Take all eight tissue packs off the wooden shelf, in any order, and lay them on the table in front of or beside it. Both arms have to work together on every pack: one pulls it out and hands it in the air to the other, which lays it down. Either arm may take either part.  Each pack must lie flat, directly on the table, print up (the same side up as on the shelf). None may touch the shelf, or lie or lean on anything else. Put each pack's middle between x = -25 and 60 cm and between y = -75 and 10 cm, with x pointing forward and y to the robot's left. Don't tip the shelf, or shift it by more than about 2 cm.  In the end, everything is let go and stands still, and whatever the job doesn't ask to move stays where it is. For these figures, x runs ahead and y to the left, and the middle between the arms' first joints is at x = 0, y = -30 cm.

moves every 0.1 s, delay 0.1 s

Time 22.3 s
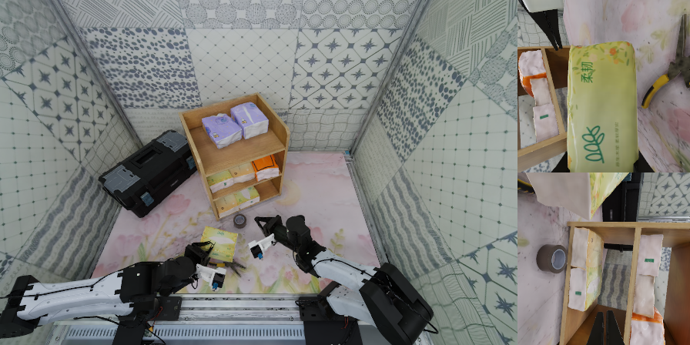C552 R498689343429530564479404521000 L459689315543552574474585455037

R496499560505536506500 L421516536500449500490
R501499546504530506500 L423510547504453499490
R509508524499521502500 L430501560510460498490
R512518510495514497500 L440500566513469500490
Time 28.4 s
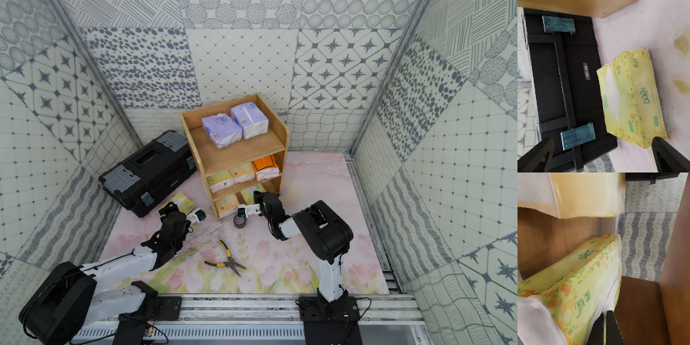C552 R498705382459533585487406531000 L416699354469544584520590461090

R513510485495500495500 L491500484490498507500
R507490493500500498500 L491513484489498507500
R505481497500499499500 L492515487491498505500
R504472500502500500500 L494511491494498504500
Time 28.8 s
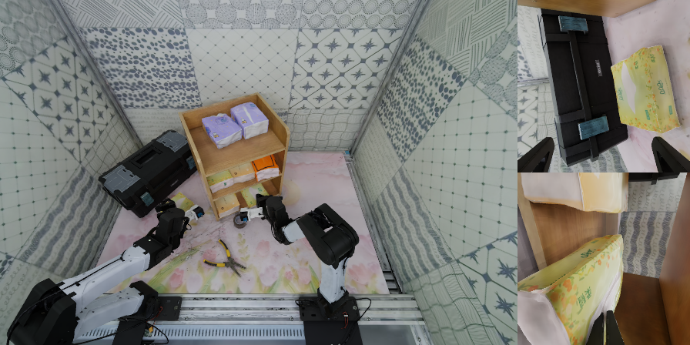C552 R501705378459535584486406532000 L416691352467544583519590460090

R512475483 L495507493496499503500
R519480465 L496506494497499502500
R528488451 L496506494497499502500
R527490448 L496506494497499502500
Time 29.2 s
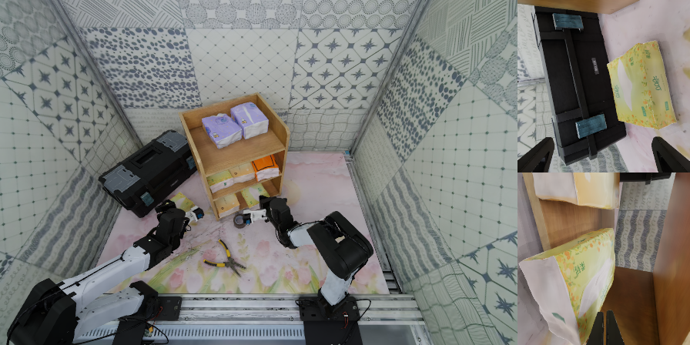C552 R505701371460535584486406532000 L416691352467545583518589458090

R513492469503499501540 L496506494497499502500
R502496490502500501540 L496506494497499502500
R491504509502500501540 L496505494497499502500
R486510516501500502540 L497504495
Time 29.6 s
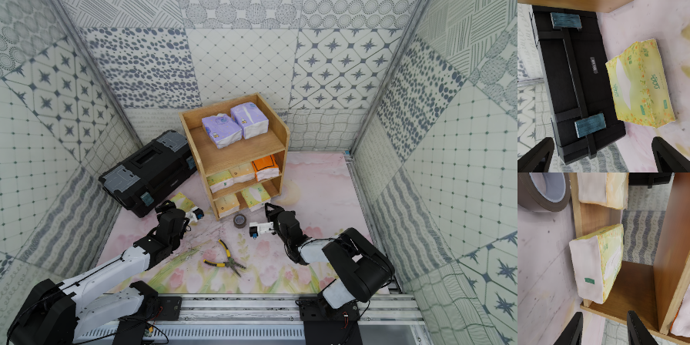C552 R510701360460537584484407533041 L415692351466546582518589457090

R481509521503500503540 L498504497
R478501525505500505525 L499503498
R480494522507500506508 L499503498
R483490519507500506500 L499503498
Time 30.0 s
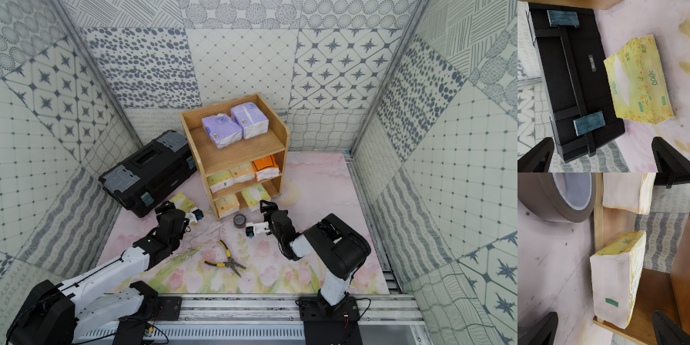C552 R507710363461541582482409537085 L415692351466547581517588457090

R491495511504500503500 L499502498
R496501505500500500500 L499502498
R498500502 L499502498
R497498503 L499502499
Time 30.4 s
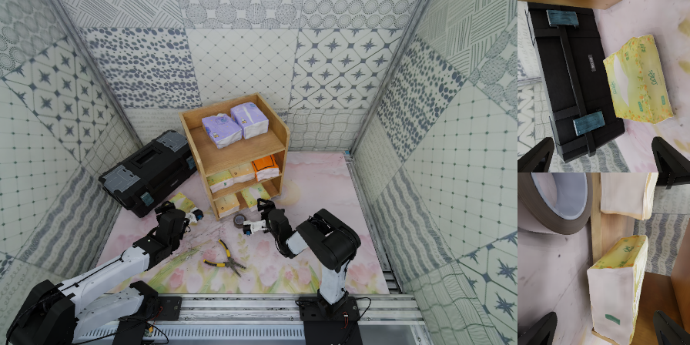C552 R504712366460539583483408536087 L415692351465547581517588456090

R497498503 L500502499
R497498503 L500502499
R498498502 L500502499
R498498503 L500502499
R498498502 L500502499
R497498503 L500502499
R498498502 L500502499
R498498503 L500502499
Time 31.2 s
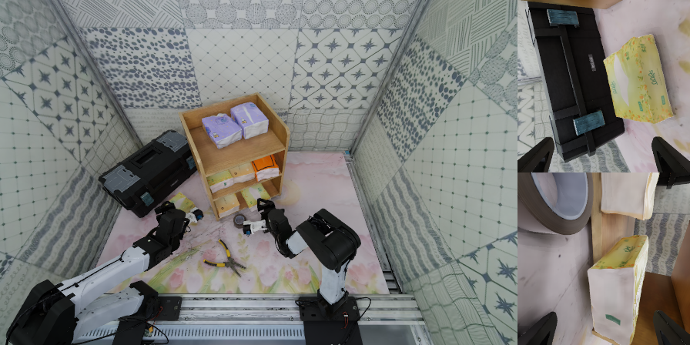C552 R504712366460539583483408536087 L415692350465547581517588457090

R497498502 L499502499
R498498503 L499502499
R498498503 L499502499
R496498509 L506499494502506501500
R494498515 L513495489503512502500
R491497526 L528488477507525502500
R490497533 L540481471511535503500
R491497532 L550478464513545503500
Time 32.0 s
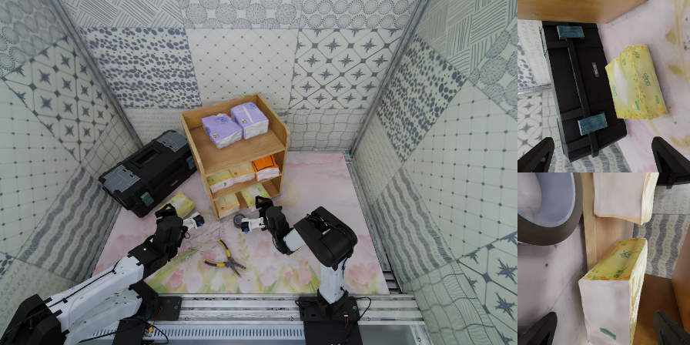C552 R502712369460539583483408536087 L418690347472543586513590459090

R494499528 L555479461513549504500
R496501516499498499460 L558481459512552505500
R497501508499498499460 L561484457512553505500
R498499503499497499460 L564486455512554504500
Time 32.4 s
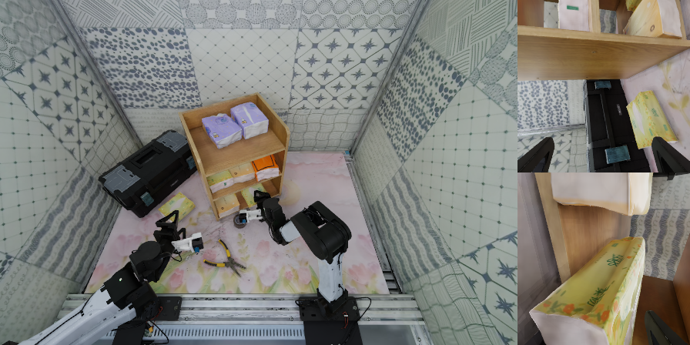C552 R500711378462539584485408536062 L433677333520521596502597478090

R498498503500498499460 L566484452514555501500
R498498503500498499460 L562481456514551498500
R499499503500498499460 L557478459514546496500
R503490495500498499460 L550478476512534495500
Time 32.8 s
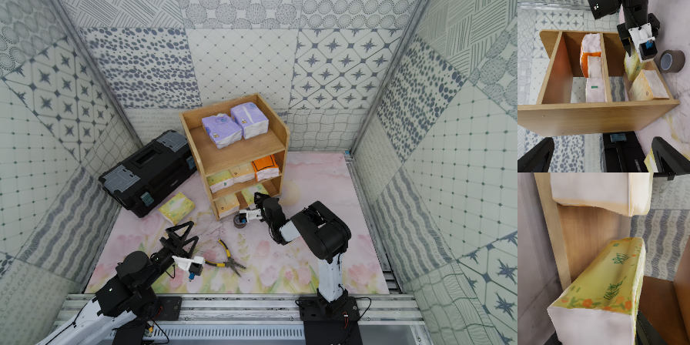C552 R500711378462539584485408536049 L450672322562510578496599490090

R506481487 L544479493511522495500
R514471471 L531493499506514498500
R520463461502498500490 L518500498503509500500
R523463454506498502460 L508494494504506498500
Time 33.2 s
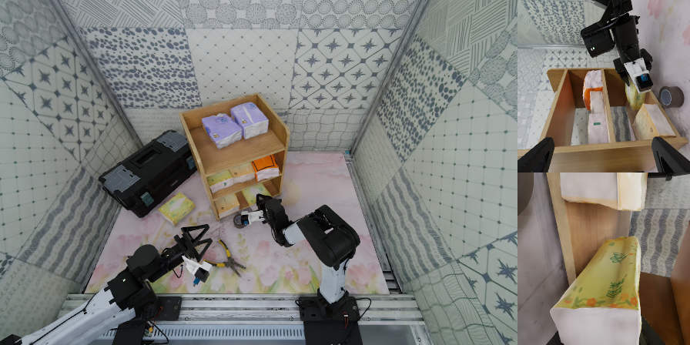C552 R503708373462541583484409537045 L461673320576511564493599492090

R521466452509498504460 L504492494505505498500
R517475448510495505460 L504493495504504498500
R514478447512493506460 L504495496504504499500
R495466457514486508490 L504495496504504499500
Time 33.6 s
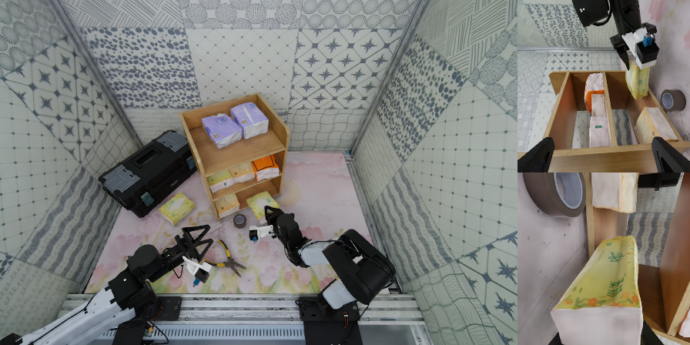C552 R511703354459539582483408535044 L461672320577509563494600493090

R477453466514480509490 L504495496504504499500
R457436471515471511490 L504495496504504499500
R446433464513464510490 L504495496504504499500
R441436460510460508490 L503497496503503499500
